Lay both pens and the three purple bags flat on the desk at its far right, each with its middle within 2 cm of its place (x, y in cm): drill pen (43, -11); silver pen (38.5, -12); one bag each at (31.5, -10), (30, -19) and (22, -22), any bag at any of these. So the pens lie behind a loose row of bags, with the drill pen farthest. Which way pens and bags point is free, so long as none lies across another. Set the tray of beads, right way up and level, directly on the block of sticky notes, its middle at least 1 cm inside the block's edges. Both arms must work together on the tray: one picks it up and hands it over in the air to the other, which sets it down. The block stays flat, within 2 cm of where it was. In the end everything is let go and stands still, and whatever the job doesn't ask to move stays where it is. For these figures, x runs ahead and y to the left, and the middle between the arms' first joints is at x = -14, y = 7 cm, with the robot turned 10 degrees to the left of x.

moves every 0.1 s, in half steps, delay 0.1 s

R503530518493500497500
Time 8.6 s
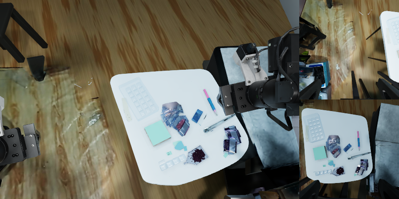C563 R556629318487589544597502524092 L423627287488588546597500524092

R508558535487498496500
R512596557479496494495
R517616572476496490495
R520622580478496490494
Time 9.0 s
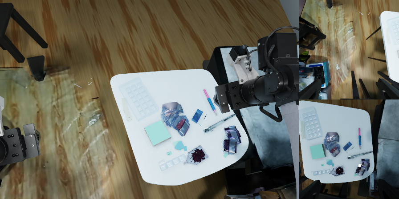C563 R556640323487593535597503526089 L423627287488588546597500524092

R524620581479496487494
R529618582481496487494
R531620582479496485494
R532624580477496486494
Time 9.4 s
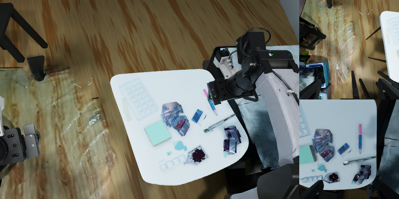C563 R558660335490597520596504528081 L423627287488588546597500524092

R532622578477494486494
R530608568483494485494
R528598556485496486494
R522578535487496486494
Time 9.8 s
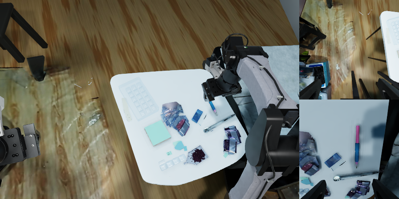C563 R560683345494600505595504530073 L423627287488588546597500524092

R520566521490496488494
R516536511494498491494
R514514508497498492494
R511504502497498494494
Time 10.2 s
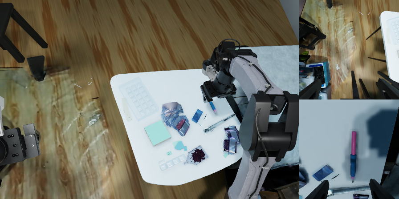C563 R561693348497600500595503531064 L423627287488588546597500524092

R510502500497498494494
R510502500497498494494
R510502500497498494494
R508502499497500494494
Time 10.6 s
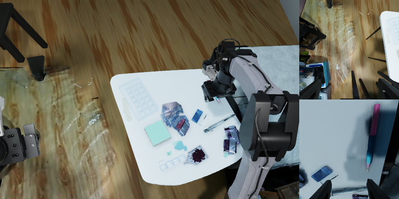C563 R562693349498600501595502531056 L423627287488588546597500524092

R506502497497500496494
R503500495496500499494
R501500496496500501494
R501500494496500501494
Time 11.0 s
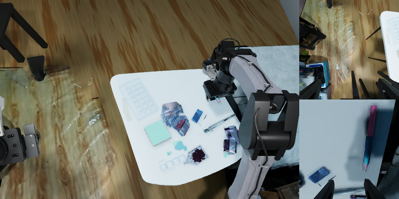C563 R563694350500600501595500531047 L423627287488588546597500524092

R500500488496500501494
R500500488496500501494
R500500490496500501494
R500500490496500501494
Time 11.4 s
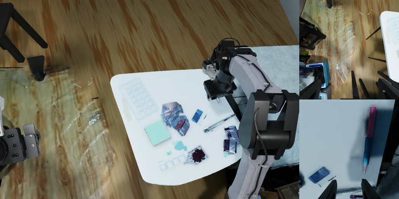C563 R563694349500600500595500532039 L423627287488588546597500524092

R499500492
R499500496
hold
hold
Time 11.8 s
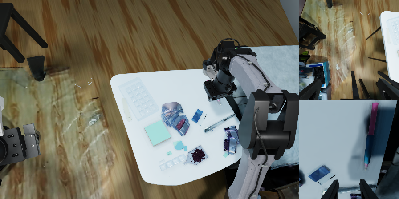C563 R563694349500600499595501532035 L423627287488588546597500524092

hold
R510502523
R520504543
R530514564
R529522562
R524522546
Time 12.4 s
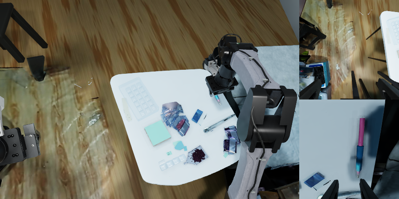C563 R566695356500600500595500531035 L423627287488588546597500524092

R513528526
R505528515
R501530508
R502524510
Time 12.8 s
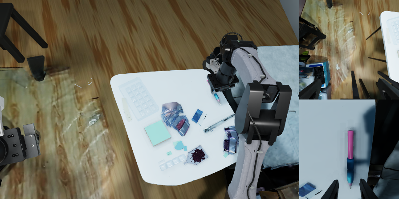C563 R568699359500600498595501531035 L423627287488588546597500524092

R502524512
R502528512
R500532512
R502534512
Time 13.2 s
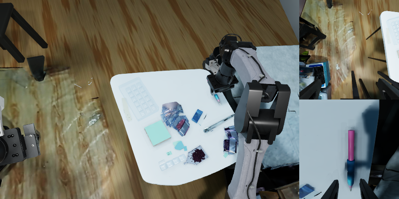C563 R568700359500600497595501532035 L423627287488588546597500524092

R502534512
R502532512
R502530514
R502526512
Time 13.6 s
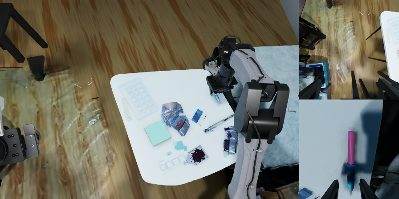C563 R568702359500600497595501532035 L423627287488588546597500524092

R502524512
R502522510
R502522510
R502522510
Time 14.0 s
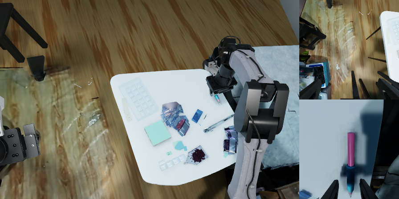C563 R568703359500600497595501532035 L423627287488588546597500524092

R502520510
R502516510
R499510508
R499504506
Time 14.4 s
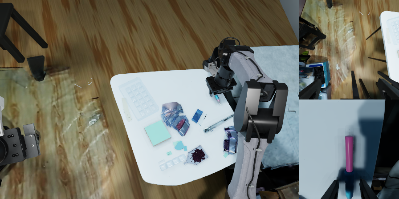C563 R568705360500600498595501532035 L423627287488588546597500524092

hold
hold
hold
hold
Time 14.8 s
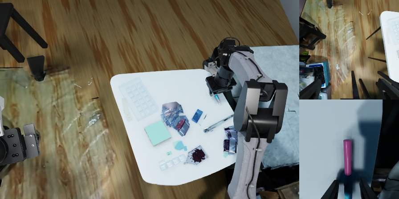C563 R568705361500600499595501532035 L423627287488588546597500524092

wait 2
R500500498500500500495
R500500498500500500495
R500500498500500500494
R497500496500500500494
R497500496500500500494
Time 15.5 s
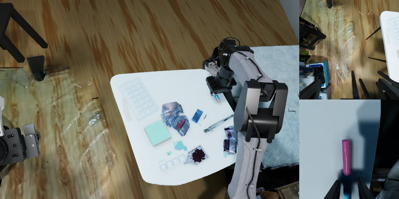C563 R569705361500600499595500531028 L423627287488588546597500524092

R495500497498500500494
R495500495498500502494
R493500495498500502494
R493500495498500502494
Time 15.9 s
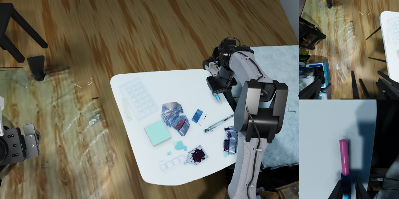C563 R570705361501600500595499531020 L423627287488588546597500524092

R493500495498500502494
R493500493498500502494
R493500493498500502495
R493500493498500502495
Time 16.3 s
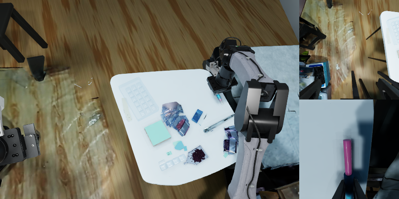C563 R570705361501600500595499531013 L423627287488588546597500524092

R493500495496500503495
R493500493496500503495
R493488495496500503507
R493476495
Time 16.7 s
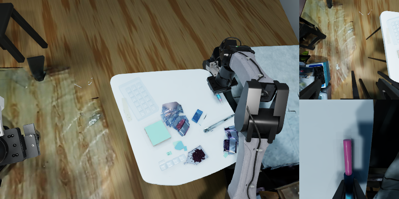C563 R570705361501600500595498531013 L423627287488588546597500524092

R493448495
R495420497
R501422508
R505436515508500497500
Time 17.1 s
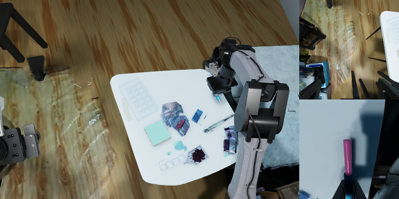C563 R569703359499600496595502531013 L423627287488588546597500524092

R506454509508500497500
R506458511508502497500
R507458515509500496500
R507458515509500496500
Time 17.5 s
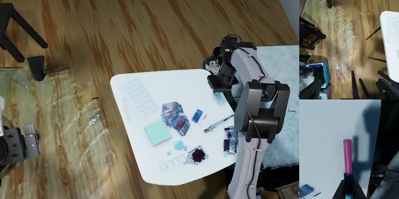C563 R568701359498600495595503531013 L423627287488588546597500524092

R507460517509500496500
R507464517509500496500
R506472511508500497500
R505482505506500497500
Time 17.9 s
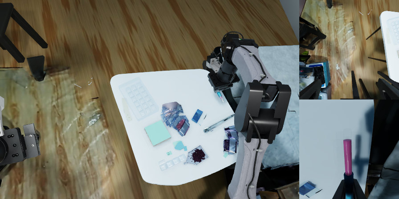C563 R568697360498600497595502531013 L423627287488588546597500524092

R504494501
R504502501
R504506499
R504506499
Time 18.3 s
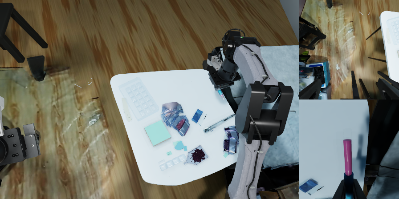C563 R568695361499600499595501531013 L423627287488588546597500524092

R502506500
R502506500
R504506499
R502506500
R502506500
R502506500
R482500513502472498500
R464494529505442495500
R447492544509416492500
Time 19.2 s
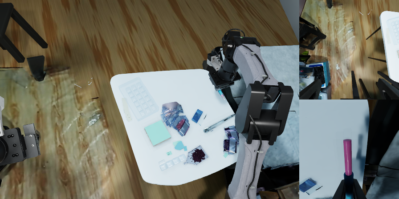C563 R568694361500600500593500536013 L423627287488588546597500524092

R438498550509402492500
R439516545503398491500
R446532540498396490500
R448538540498396488500
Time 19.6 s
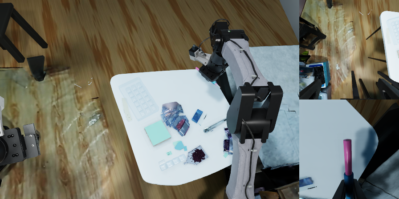C563 R558689370502599511568491573013 L423627287488588546597500524092

R445536536498394488500
R445544536498404490500
R447556536498412490500
R461574523495440493500
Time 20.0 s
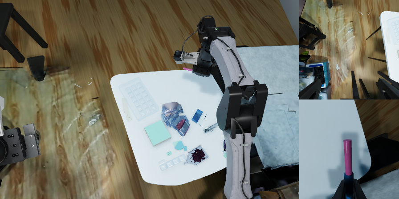C563 R550691377501599516525484595013 L423627287488588546597500524092

R474584515491464495500
R488576512494482499500
R493564516498490500500
R492550514502494502500
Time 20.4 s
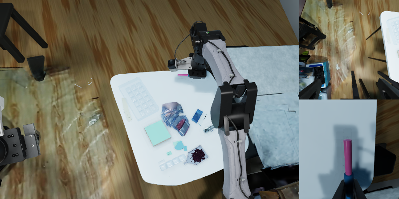C563 R547698378501599512507488599013 L423627287488588546597500524092

R494548509
R494548503
R495534505
R495524507
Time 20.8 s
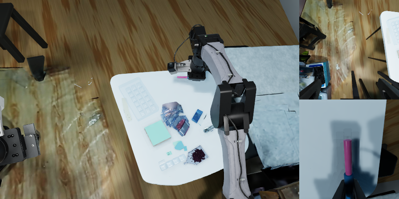C563 R547702378501599512506488599013 L423627287488588546597500524092

R495520507
R495516507
R494512509
R495512507
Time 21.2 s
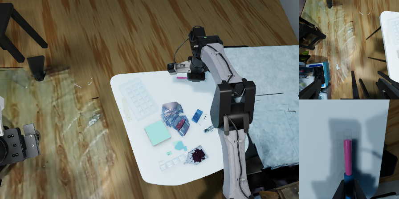C563 R546704378501599512505488599013 L423627287488588546597500524092

R495512505
R496512503
R496510501
R498512498
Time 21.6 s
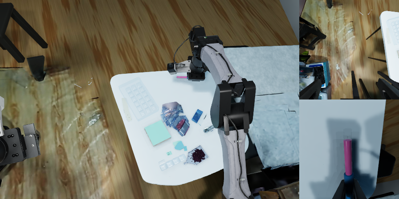C563 R546704379501599514505486599013 L423627287488588546597500524092

R497510496
R497510496
R497510496
R497510496
R497510496
R497510496
R498508498
R500506498
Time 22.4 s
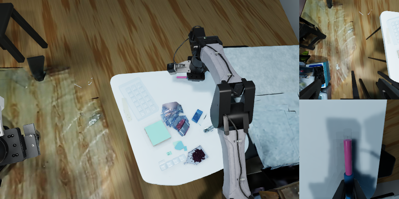C563 R546704379501599514504486599013 L423627287488588546597500524092

hold
hold
hold
R500498500500500500514
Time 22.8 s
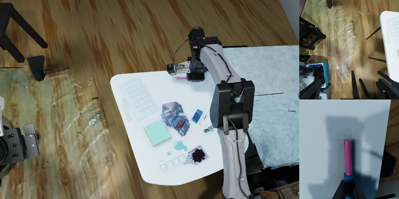C563 R546705379501599513504487599013 L423627287488588546597500524092

R500498500498500500512
R500498498498500500507
R501500492
R501500492
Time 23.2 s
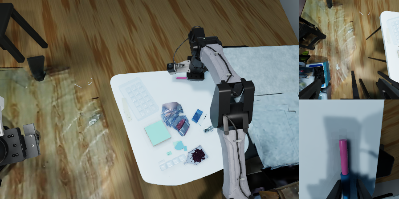C563 R546705380501599515504485599024 L423627287488588546597500524092

R501500492
R501494492496500501516
R499490492496500501516
R499480494496500501509
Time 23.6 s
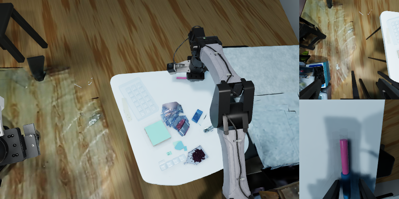C563 R546705380501599514504486599035 L423627287488588546597500524092

R499472496
R498456500
R498446500
R498438502511500502500
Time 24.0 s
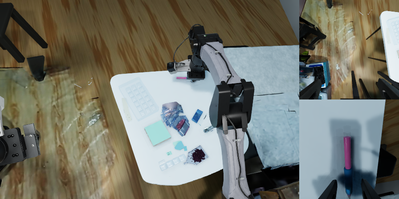C563 R546702379501599512504488599040 L423627287488588546597500524092

R498438500517500503500
R508436476515510503500
R514410475523518506500
R520398474528554509500
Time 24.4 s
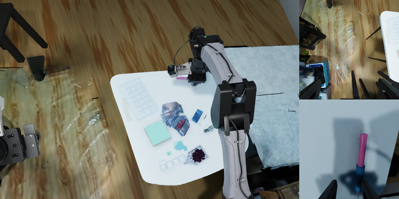C563 R547702372502600507505493600040 L423627287488588546597500524092

R526408473528588509500
R529432468524612512500
R536452463520626511500
R542462460520634511496
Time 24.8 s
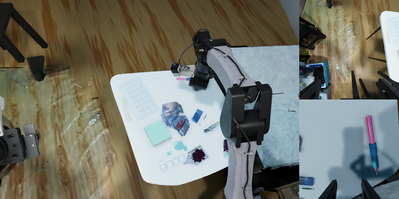C563 R548695362502600507540493592040 L423627287488588546597500524092

R546462461520638509500
R546460463522638508500
R546460463523640506500
R546464461521640506500
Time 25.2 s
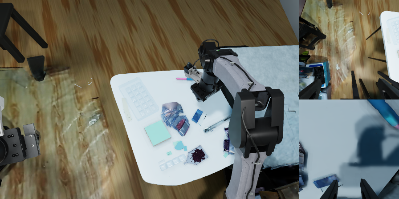C563 R553697349503600501586497551037 L423627287488588546597500524092

R544466460521638506500
R542470460519638507500
R541472458519638507500
R539474457519638507500
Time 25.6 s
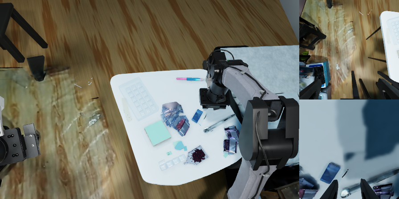C563 R559697338503600497599497489037 L423627287488588546597500524092

R537476455518638509500
R533478460518632509500
R532480464517626507500
R522478486519588505500
